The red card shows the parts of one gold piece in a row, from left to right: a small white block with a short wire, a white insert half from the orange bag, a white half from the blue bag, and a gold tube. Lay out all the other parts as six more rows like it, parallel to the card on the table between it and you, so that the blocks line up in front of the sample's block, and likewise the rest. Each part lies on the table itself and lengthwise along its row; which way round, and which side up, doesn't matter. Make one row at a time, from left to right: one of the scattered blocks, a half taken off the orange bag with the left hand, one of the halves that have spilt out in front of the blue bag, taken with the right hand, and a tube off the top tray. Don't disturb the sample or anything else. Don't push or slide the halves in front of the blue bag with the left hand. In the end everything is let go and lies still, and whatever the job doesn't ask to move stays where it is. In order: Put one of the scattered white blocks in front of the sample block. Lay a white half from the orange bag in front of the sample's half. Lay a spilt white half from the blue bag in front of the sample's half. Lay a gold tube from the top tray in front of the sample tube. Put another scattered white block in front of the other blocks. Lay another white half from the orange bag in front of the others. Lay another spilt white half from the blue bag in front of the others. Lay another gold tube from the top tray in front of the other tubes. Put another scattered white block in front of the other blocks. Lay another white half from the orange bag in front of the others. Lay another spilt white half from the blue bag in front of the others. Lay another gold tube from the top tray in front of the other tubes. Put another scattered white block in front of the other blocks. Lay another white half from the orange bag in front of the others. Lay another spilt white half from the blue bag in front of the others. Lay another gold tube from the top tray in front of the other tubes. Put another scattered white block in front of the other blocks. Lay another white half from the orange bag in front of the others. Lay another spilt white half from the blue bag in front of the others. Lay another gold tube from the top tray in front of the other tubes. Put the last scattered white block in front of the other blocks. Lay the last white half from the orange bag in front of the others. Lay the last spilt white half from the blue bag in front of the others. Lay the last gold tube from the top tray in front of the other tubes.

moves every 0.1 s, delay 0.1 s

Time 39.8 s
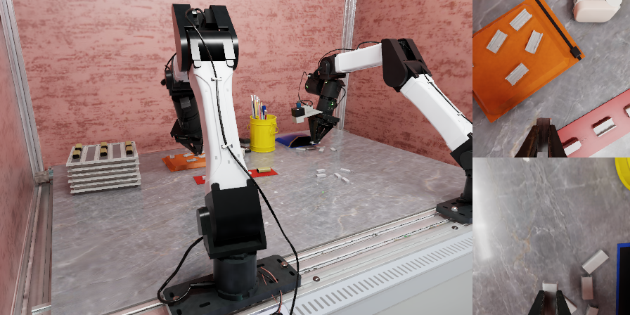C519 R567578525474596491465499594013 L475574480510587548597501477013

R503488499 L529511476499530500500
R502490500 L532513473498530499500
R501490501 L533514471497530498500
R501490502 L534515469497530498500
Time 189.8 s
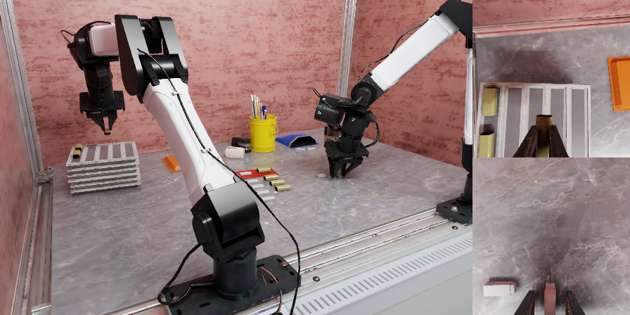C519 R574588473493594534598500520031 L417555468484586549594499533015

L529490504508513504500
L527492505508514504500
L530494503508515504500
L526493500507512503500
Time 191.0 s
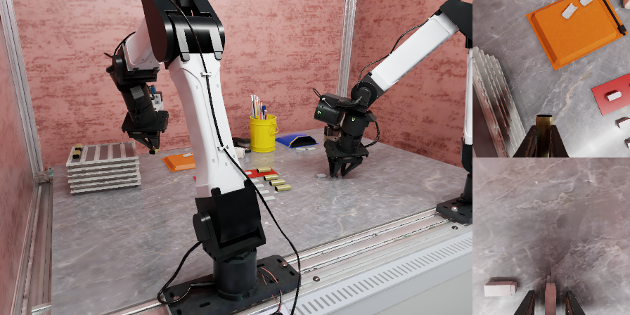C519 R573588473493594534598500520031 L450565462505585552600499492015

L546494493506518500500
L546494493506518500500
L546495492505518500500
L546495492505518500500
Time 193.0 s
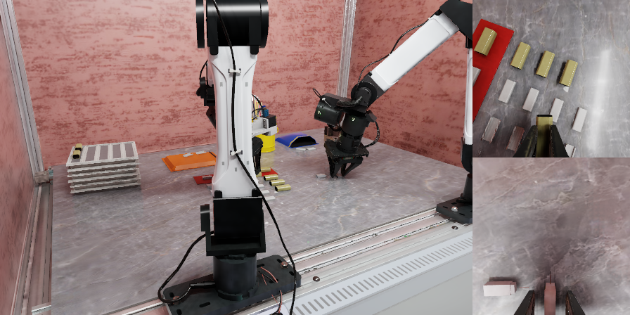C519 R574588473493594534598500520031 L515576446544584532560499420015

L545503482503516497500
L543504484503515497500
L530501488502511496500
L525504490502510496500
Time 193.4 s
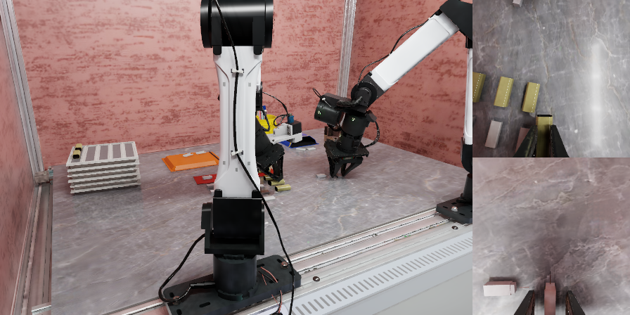C519 R574588473493594534598500520031 L528578442548584525546500411015

L522508490501509496500
L522512489500509497500
L518516488498509497500
L512516490498507497500
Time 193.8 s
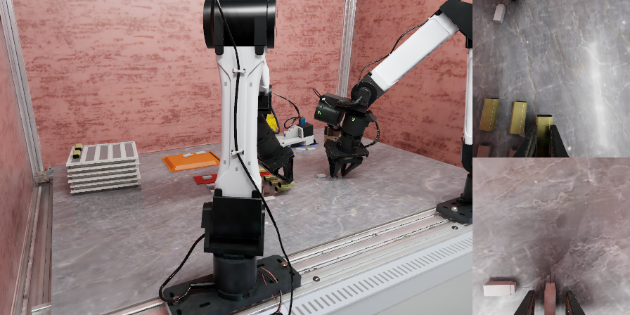C519 R574588473493594534598500520031 L534580441550583523539502408015

L507515491498506497500
L505512493498505497500
L504510495499504497500
L502508497499502497500
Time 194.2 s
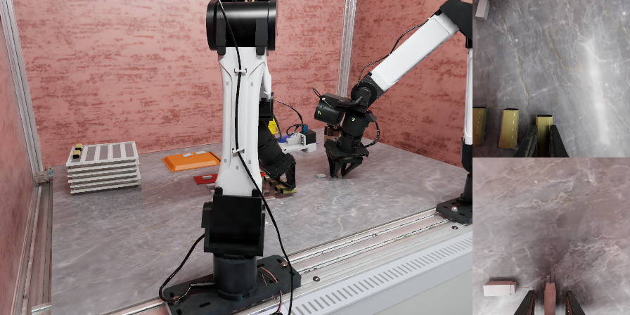C519 R574588473493594534598500520031 L535584441551584520534502406015

L501507500499501496500
L502505499499501496500
L502503499499501496500
L502501498499501497500
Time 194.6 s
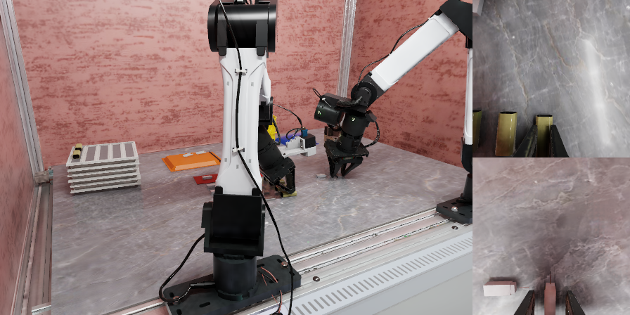C519 R574588473493594534598500520031 L535586441552583520533501406015

L502501498
L502501498
L501501497
L501501497
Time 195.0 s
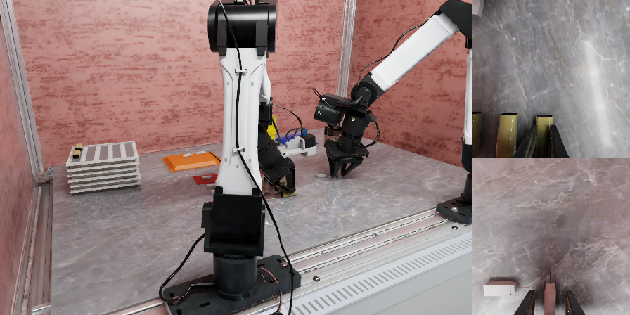C519 R574588473493594534598500520031 L535586442553583519533501406015

L501501497
L501501497
L501501497
L500501497
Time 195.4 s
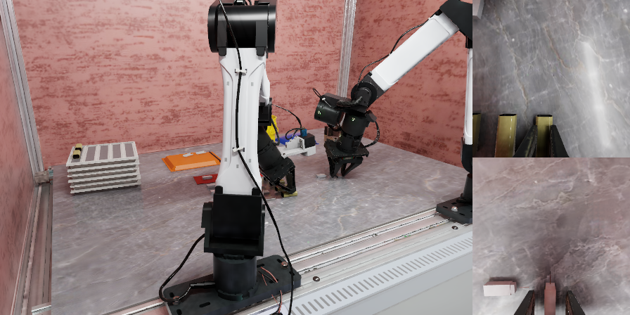C519 R574588473493594534598500520031 L535586441554582519533500406015

L500501498
L500501498
L500501498
L500500498499500500519
L500499497499500500519
L499488497499500500512
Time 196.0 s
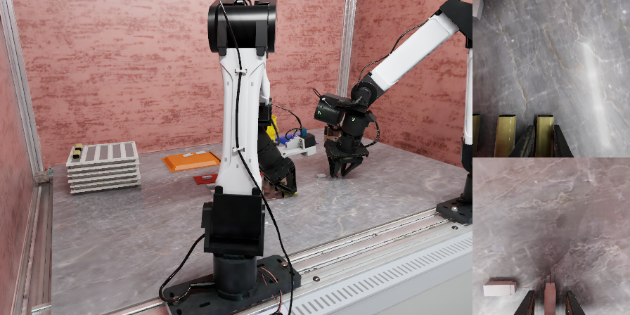C519 R574588473493594534598500520031 L536586441554582519533500405027

L499476498
L493468506501497499500
L486459517504495498500
L478462526506492498500
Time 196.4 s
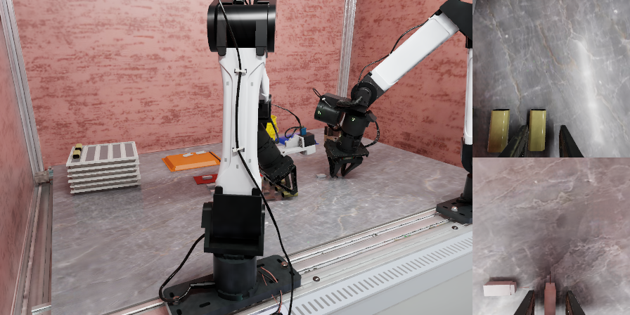C519 R574588473493594534598500520031 L534584440554583516534496406033

L473470528505490497500
L471478527504490497500
L471483528503490497500
L471487530503490497500
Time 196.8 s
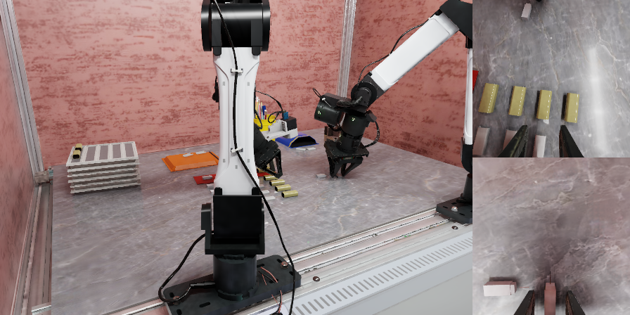C519 R574588473493594534598500520031 L525577448554580525544499410033

L472492530502490496500
L471493529502490496500
L471492530503490496500
L471491532503489497500
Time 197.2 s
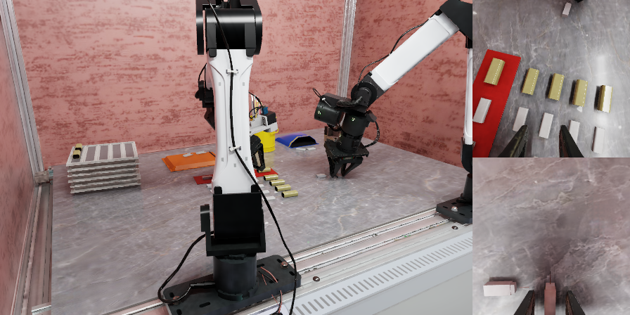C519 R574588473493594534598500520031 L513576457553578533555499416033

L471490533504489497500
L470490534504489497500
L469490534505489497500
L469490535505489497500
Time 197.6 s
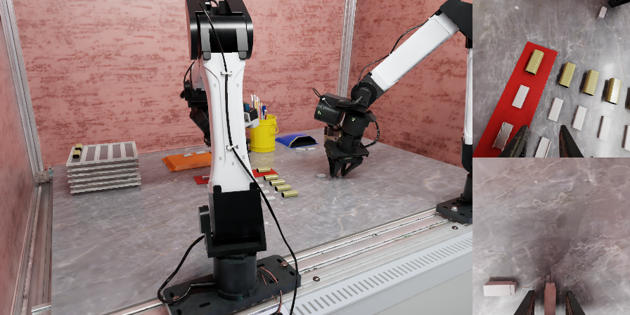C519 R574588473493594534598500520031 L505576464551577539562498422033

L469491535505489497500
R500500500500500500475 L469490536505488497500
R500501500500500500475 L468490535505488497500
R500502500500500500488 L467489535506488497505
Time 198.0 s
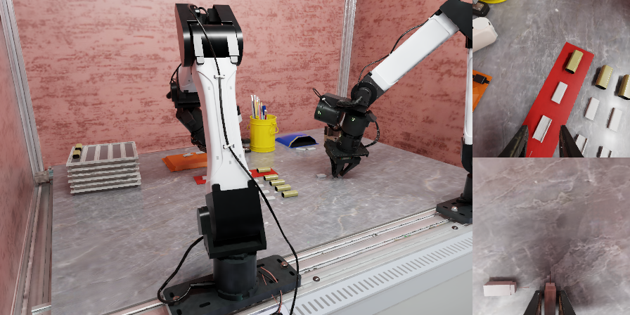C519 R574588473493594534598500520014 L495576473548574546571498430033

R500502501 L467489535506488498505
R500501500 L467489536506488498500
R500500500 L467490536506488498500
R500492501 L466490536506488498500
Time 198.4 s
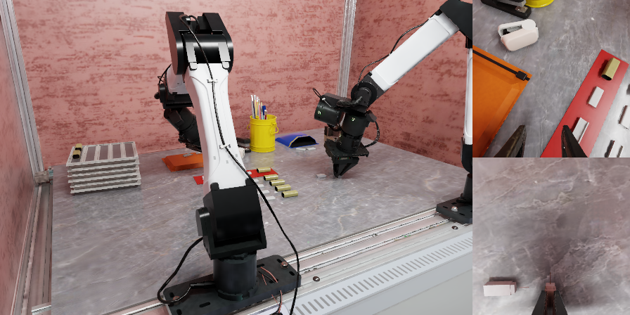C519 R574588473493594534598500520008 L485575482544572554579498438037

R501484501 L465490535506488498500
R501476501 L466489534506488499500
R502475500 L469489532505489499500
R504481499 L475490527505491500500
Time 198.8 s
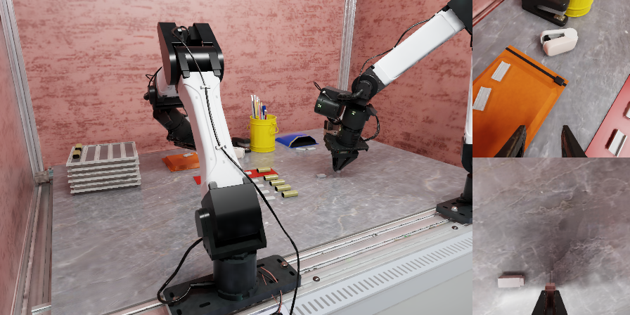C519 R572581474491593535598502520008 L474575491539569562586498448037

R506488498498500497500 L478491524505491500500
R507493498498500496500 L481492520504491500500
R506494498498500497500 L481492519504492501500
R505494499 L482491518504493502500
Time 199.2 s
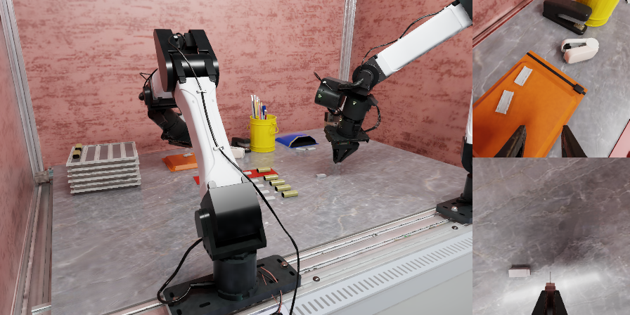C519 R573578474492594534598501520008 L470575495537567564588497453037

R504494500 L483491517504493502500
R503495500 L484492516504493503500
R502496500 L484493515504493503500
R502497500 L483493515504493503500
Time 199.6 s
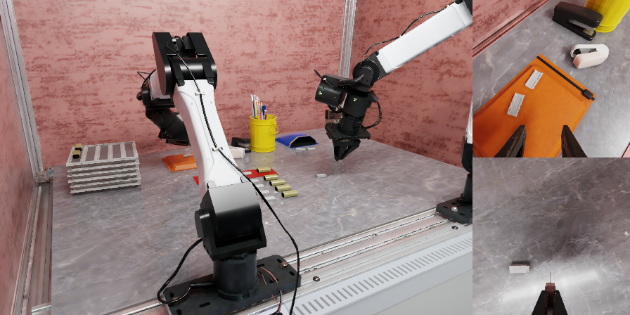C519 R573576473493594534598500520008 L468574498535566566590496456037

R502497500 L483492515504494503500
R502498500 L485492514504495503500
L487492512504496503500
L490493510503496503500
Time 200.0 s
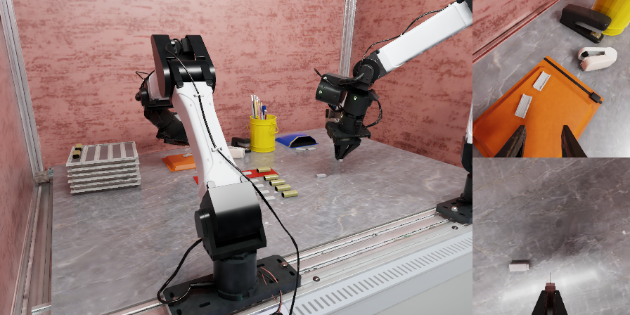C519 R573575473493594534598500520008 L466574499533566568591496459037

L491493509503496503500
L491492509503496503500
L491492509503497504500
L492493508503497503500
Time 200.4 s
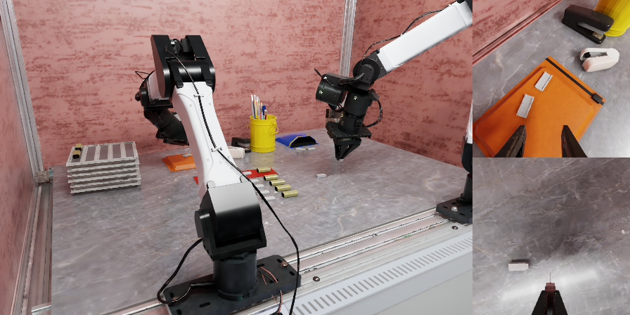C519 R574575473494594534598500520008 L465574500532565568592497460037

L494495506502498502500
L497499503
hold
hold
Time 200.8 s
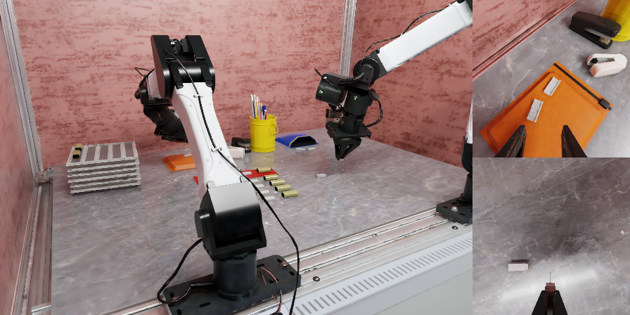C519 R574575473494594534598499520008 L463572502529565570592500462037

hold
hold
R492500495500494500500
R485501489500489500500
R474501482500483500500
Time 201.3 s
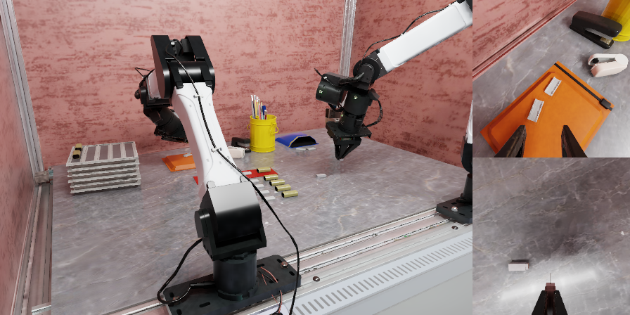C519 R573575473493594534598499522008 L463572502529565570592500462037

R466503475500479500500
R461505473500477500500
R461509473499476500500
R462511474499476499500
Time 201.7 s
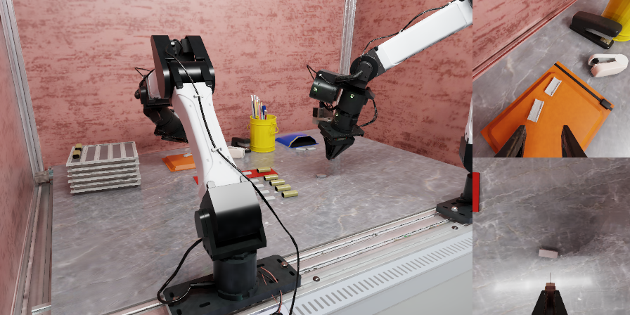C519 R564573467486594532591500541008 L463572502529565571592500462037

R461510473499476499500
R460509473500476500500
R460510472500476500500
R461511472500476500500
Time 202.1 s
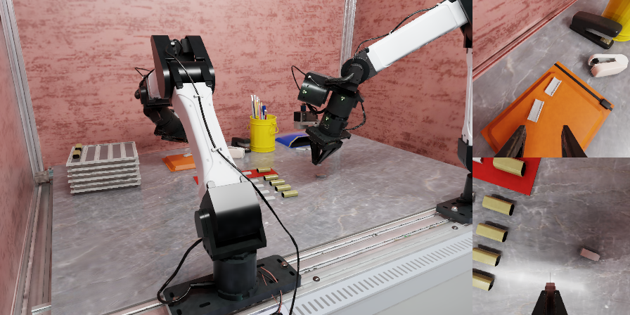C519 R553574459479594528579500561008 L463572502529565571592500462037

R460511471500476499500
R460510471499476499500
R460510470499476500500
R462511470499475499500
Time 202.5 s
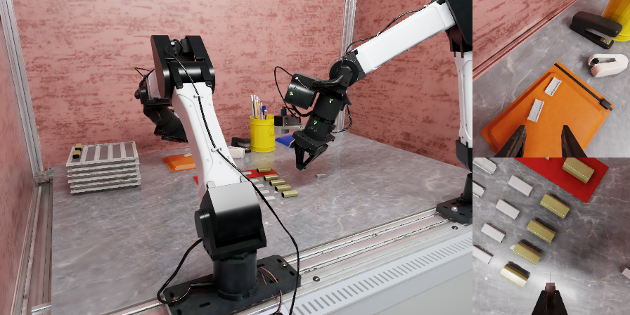C519 R540574450472593522561500579008 L463572502529565571592500462037

R463512469500475499500
R463513468500475499500
R464513466499475498500
R465514465499475498500
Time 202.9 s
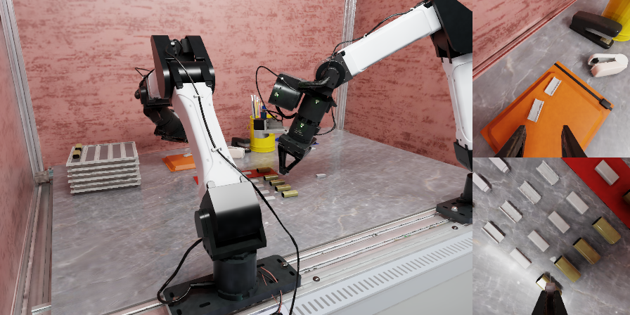C519 R529574443467593516543500590008 L463572502529565570592500462037

R465514465499475498500
R468516464499475497500
R469517463499474496500
R470518462499474496500
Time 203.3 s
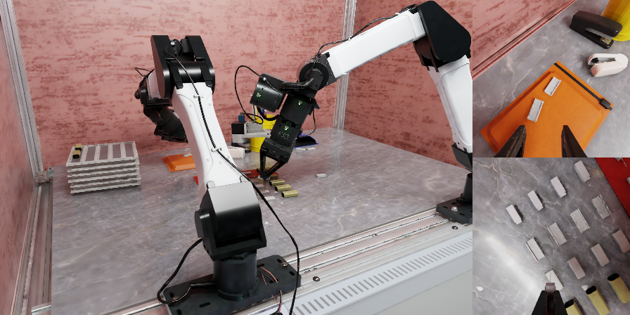C519 R517574435463592509521499598008 L463572502529565570592500462037

R471519461499474496500
R472521461499474495500
R474523463500475495500
R485523471499481495500
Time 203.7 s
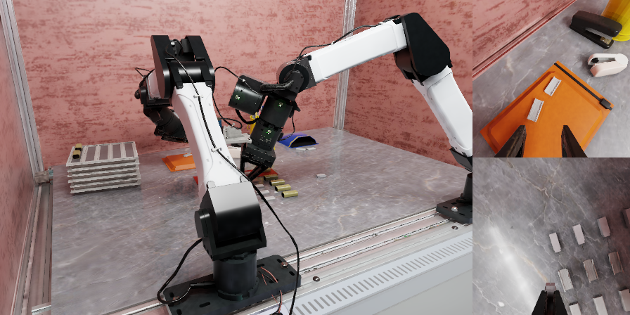C519 R504574426461592501498498600008 L463572502529565570592500462037

R491526475499483494500
R492527478499484494500
R489527479499484495500
R495531481499486495500
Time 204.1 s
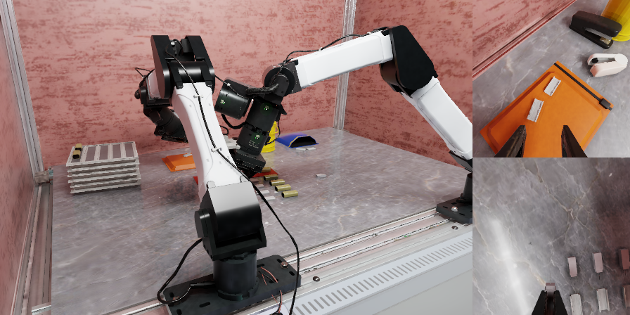C519 R498576421462592496482497598008 L463572502529565570592500462037

R502533484498488495500
R504532487498490495500
R503530491498493496500
R503531494498495496500
